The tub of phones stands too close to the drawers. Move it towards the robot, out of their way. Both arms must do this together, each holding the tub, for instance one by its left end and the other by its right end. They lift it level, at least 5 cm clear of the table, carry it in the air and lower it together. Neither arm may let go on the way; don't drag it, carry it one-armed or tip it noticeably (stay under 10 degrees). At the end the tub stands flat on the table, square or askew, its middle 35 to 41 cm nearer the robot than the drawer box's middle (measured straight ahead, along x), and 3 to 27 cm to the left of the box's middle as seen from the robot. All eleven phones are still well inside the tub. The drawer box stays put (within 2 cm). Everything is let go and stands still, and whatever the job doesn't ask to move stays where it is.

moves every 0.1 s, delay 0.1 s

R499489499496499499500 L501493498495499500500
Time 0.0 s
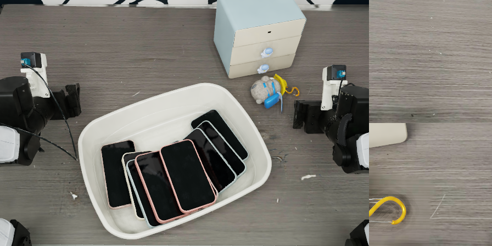C556 R577672378499552585600500501091 L426664383508543590599490496091

R498478497492498499500 L501485497491498499500
R492463493486497498491 L504474490484496499491
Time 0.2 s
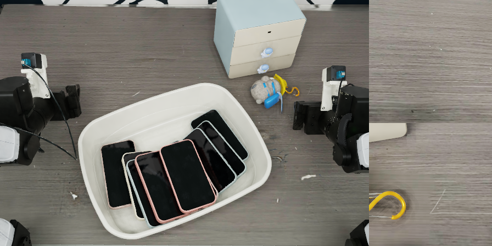C556 R577672377499555584600500501091 L426664383508545589599490497091

R487456488482496497491 L508467483480495498491
R480469474475495496490 L514479469474494498490
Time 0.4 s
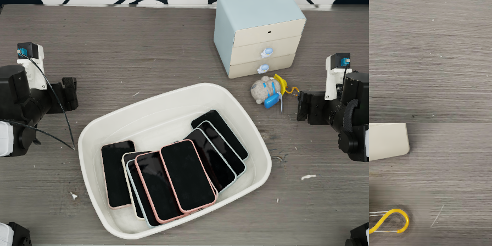C556 R576662379499556583600500502085 L427657383507548588599490498085

R476488460470495496495 L514495456469493498494
R483505459471497496500 L509511456470493499500
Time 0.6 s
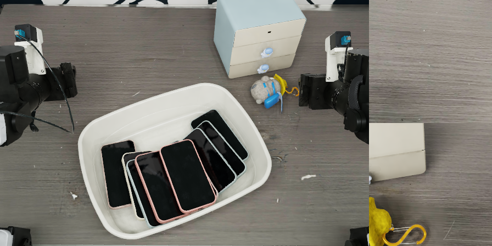C556 R572653378496561579600499506079 L430649381506553584599488500079

R484507457473498496494 L508513452471493499494
R483501458475499495494 L509508451473492500494
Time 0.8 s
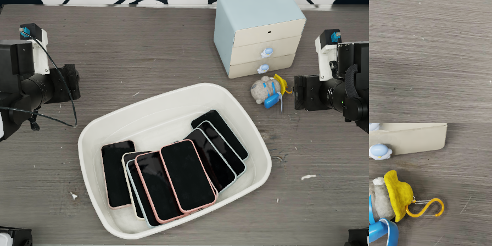C556 R568653373495571570600498509076 L433649376505564576599488503076

R481493464480499496500 L510500455477493500500
R480489465482500496494 L511496455479493500494
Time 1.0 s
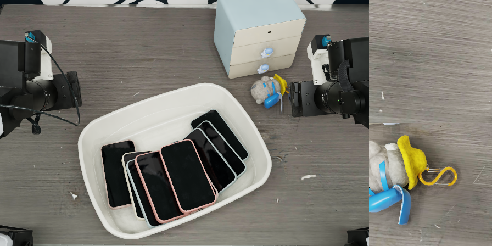C556 R564654368494579561599498512072 L435651370505573568599488506072

R481492462482501496494 L510498452479492500494
R482494463483500496500 L510500452479492500500
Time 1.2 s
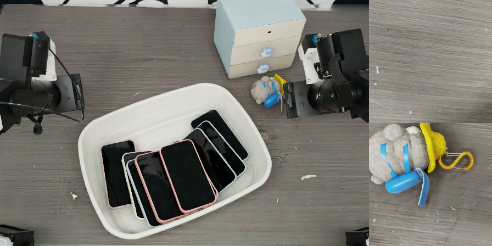C556 R560652364494584555599497514068 L438649364504579561599488509068

R481497462482500496495 L510500451479492500494
R482500462481501496495 L509500450478491500494
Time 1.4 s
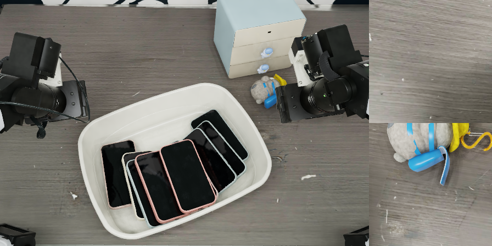C556 R555650359494587548599498516065 L442649358504585553599489512065

R483501466482501495500 L508500454480492501500
R485503467481501495494 L507501455480491501494
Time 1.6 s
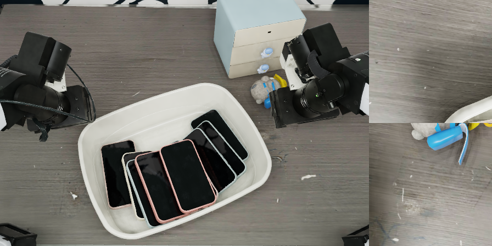C556 R551650354494591540598498518062 L445649352504589545598489514061

R487503469482501495494 L505503458480491502495
R488503472483500496500 L505504461480492502500
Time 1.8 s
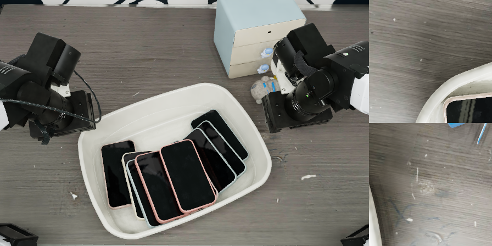C556 R548651350496595532598498519058 L447649346503593538598490518057

R492501478488501497500 L501503470485493502500
R494501480488500497494 L501503474486494501494
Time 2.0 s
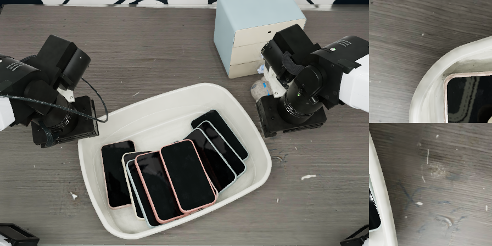C556 R545651347498597525598497520056 L448650342501595530597492521056

R494501482488500497494 L501503476486495500494
R493502484488499498500 L503502478486496500500
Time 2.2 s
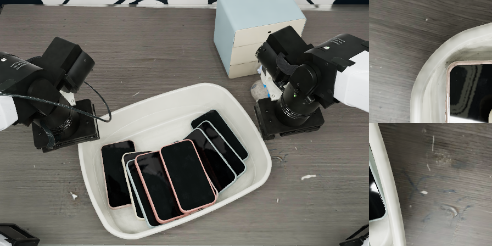C556 R544652344499598520598497520050 L449651339501597524597493525051

R494502485489499498500 L503501479487496500500
R495501485490499498500 L503500480488497500500
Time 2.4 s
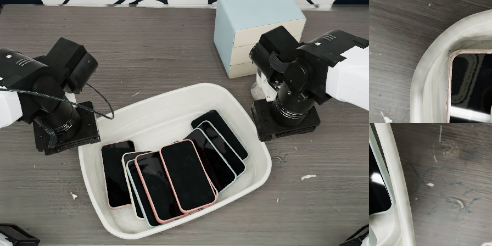C556 R543653343499599516598497521050 L449652338501598520596494526050

R496499488492499499500 L502499483490497500500
R496500489490499498495 L501501484488497500495
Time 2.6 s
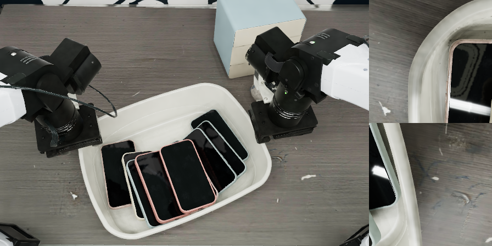C556 R542653342500599512598498521050 L450652336501599516596495528050

R497502489488498498495 L501502485486497500495
R497504489487498498500 L501503485484497500500
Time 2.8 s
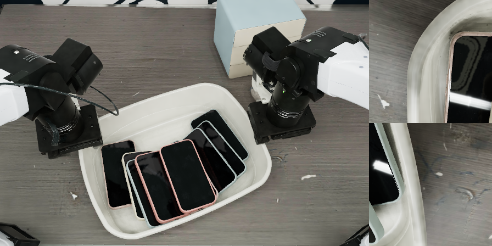C556 R541654342500600509598498522047 L451653335501599512596495529047

R499502489489498498500 L499501486487497500500
R501499490493498498500 L497499488491498501500
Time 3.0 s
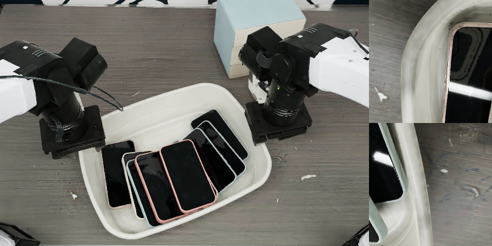C556 R540655341501600504598498522046 L452654334502600506596497529046

R502496492495498499500 L496497489494498501500
R502496493496498499500 L496496491495498501500
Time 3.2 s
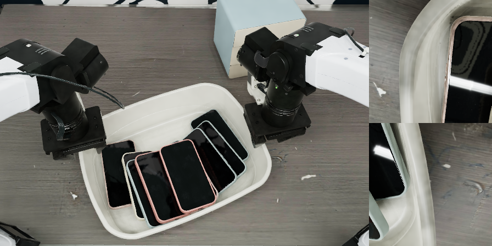C556 R540655340501600502597499522046 L452654334502600503596497529046

R502496494497498499500 L496496491496498501500
R502496495497499499500 L495496492496498502500
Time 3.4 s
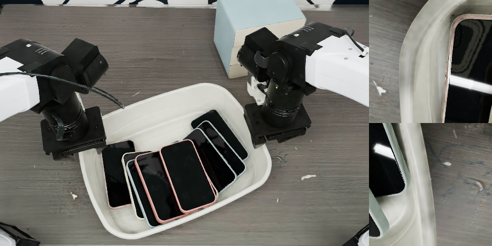C556 R540655340501600501597499522046 L452654333502600503596497529046

R502496495497499499500 L495496492496498502500
R502496495497499499500 L495496492496498502500
R502497495498499499500 L495496492496499502500
R502497495498499499500 L495496492496499502500
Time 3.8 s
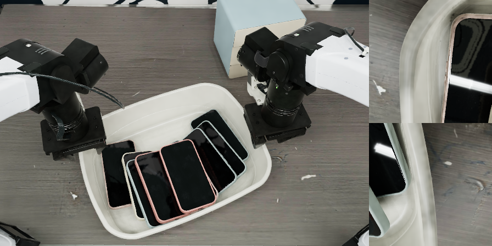C556 R540655340501600501597499523046 L452654333502600503595497530046

R502497496 L495496492496499502500
R502497496 L495496492496499502500
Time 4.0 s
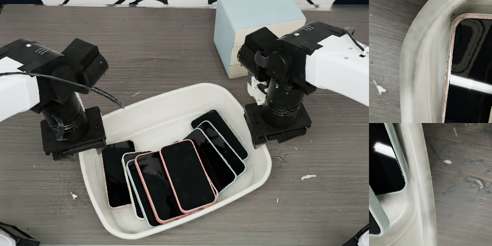C556 R540655340501600500597499523046 L452654333502600502595497530046

R502497496 L495496493496499502500
R502497497 L496497493497499501500
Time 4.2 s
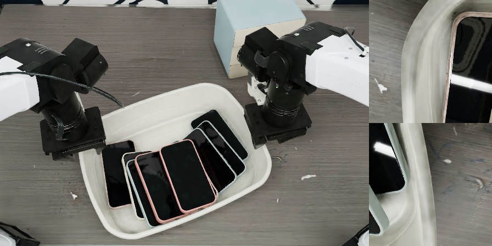C556 R540655340501600500597499523046 L452654333502600502595498530046

R502497497 L497499495497499501500
R502497497 L497500496
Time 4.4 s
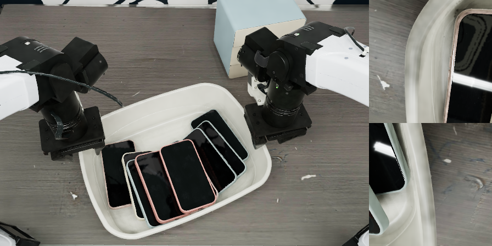C556 R540655340501600500597499523046 L452653332501600501595498530046

R501498497 L497499496
R501497497 L498499497
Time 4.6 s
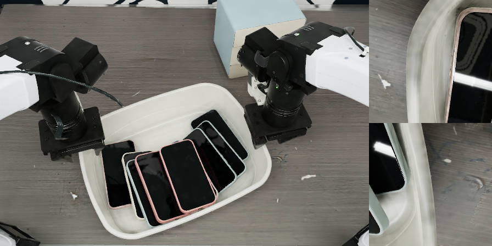C556 R540655339501600500597499523046 L452653332501600501595499530046

R501498497 L498499497
R501498498 L498499497
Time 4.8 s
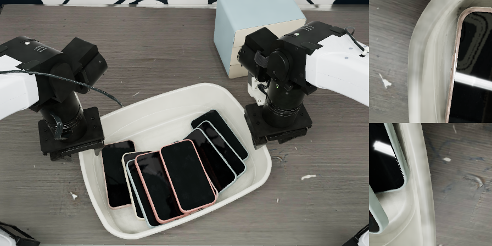C556 R540655339501600500597499523046 L452653332501600500595499530046

R501498498 L498500497
R501498498 L498500497
R501498498 L498500497
R501498498 L498500497
R501498498 L498500497
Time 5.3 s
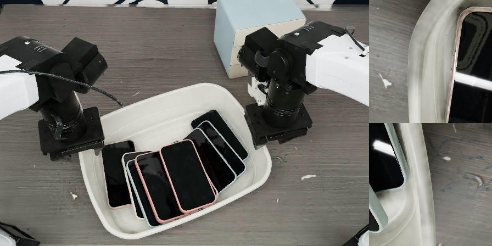C556 R541655339501600499597499523046 L451653332501600500595499530046

L499500497
L499500498
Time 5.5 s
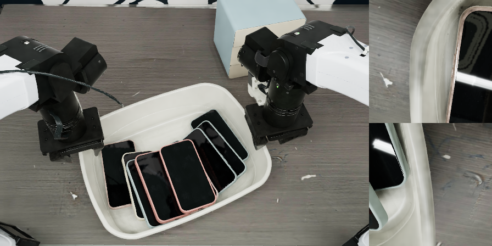C556 R541654339502600499597499523046 L451653332501600500595499530046

hold
hold
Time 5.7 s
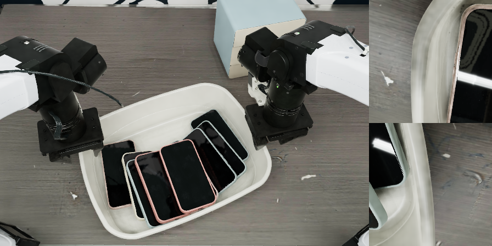C556 R541654339502600499597499523046 L451653332501600499595499530046

hold
R498510499 L499510499
R497521499 L498521498
R498529499 L498529498
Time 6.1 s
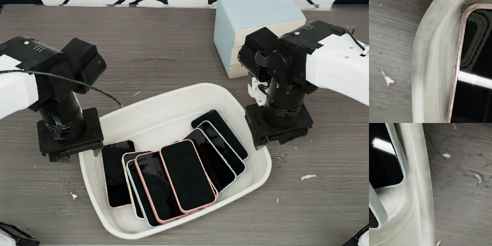C556 R541655339502600499597499523046 L451654331501600499595500531046

R498532498 L499531499
R497528500 L501525503
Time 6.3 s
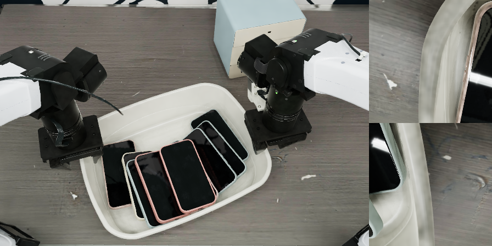C556 R541659338502600499597499523046 L450658330500600497595501531046

R496523501 L502520505
R496520501 L502517505
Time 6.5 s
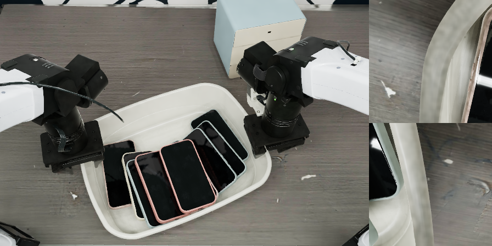C556 R541662338502600499597499523046 L450662330500600497595501531046

R497519500 L502515503
R498519499 L501515502
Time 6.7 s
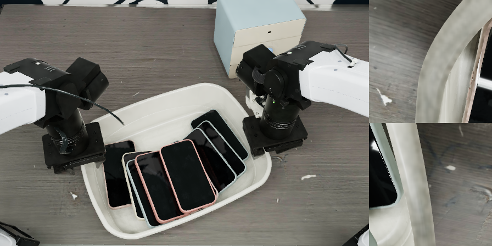C556 R541664339501600500597499523046 L450664331500600498595500531046

R499519498 L501514501
R499516498 L501513501
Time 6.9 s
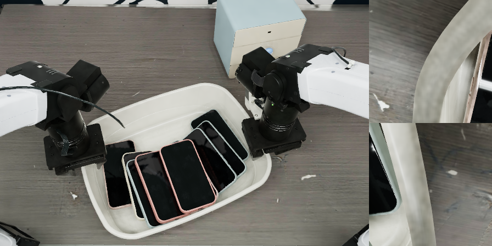C556 R541665339501600500597499523046 L450665331501600498595500531046

R499516498 L501512500
R499516498 L500512500
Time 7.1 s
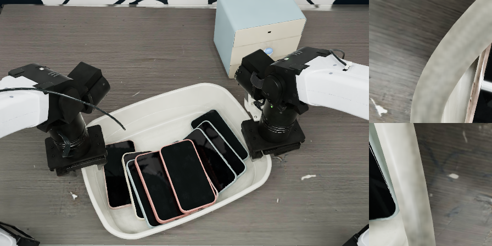C556 R540666339501600500597499523046 L450666331501600499595500531046

R500514497498500499460 L500510500501500500460
R500512496498500499460 L500508500501500500460
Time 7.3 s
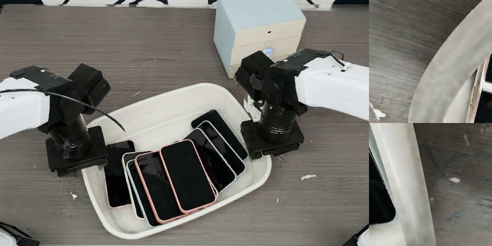C556 R540668339501600500597499523035 L450667331501600499595500531036

R500510496498500499476 L500506500501500500475
R501509496499500498488 L501506500501501500488
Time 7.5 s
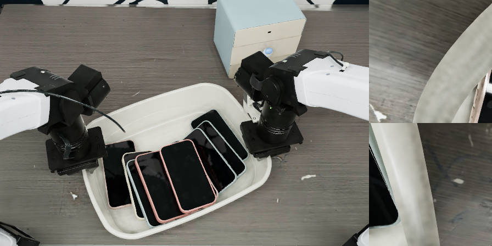C556 R540668339500600499597500523013 L450668331501600499595500532013

R501509496499500498488 L501506500501501500488
R501510496499500498488 L501506500501501500488
R501509496 L501506500
R501510496 L501506500
R501509496 L501506500
R501509496 L500506500
R501509496 L500506500
R501509496 L500506500
R501509496 L500506500
R501509496 L500506500
R501509496 L500506500
R502509496 L500506500
R502509496 L500506500
R502509496 L500506500
R502509496 L500506500
R502493496500499499490 L500491500502500501490
R502477496502499499490 L500477500504500502490
R501457497503500500490 L500458501505500502490
R501437497504500500490 L500439501506500502490
